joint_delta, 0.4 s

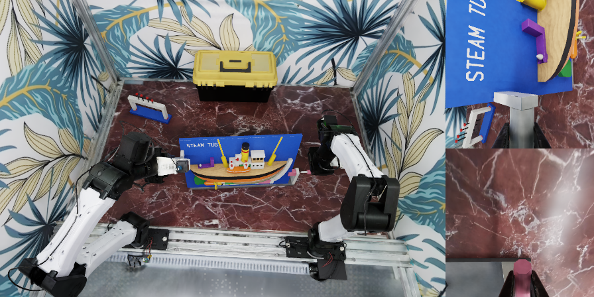R joints 0 85 62 -65 0 84, 254 -304 91, 0 0 -100, -100 -10 0, 14. L joints -25 42 54 -57 9 65, 194 186 233, 55 -44 -71, -81 -8 -58, 22. Camera -179 10 979, 50 2 -87, 5 -100 1

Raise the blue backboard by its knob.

R523498502495506523486 L488490495489502489478
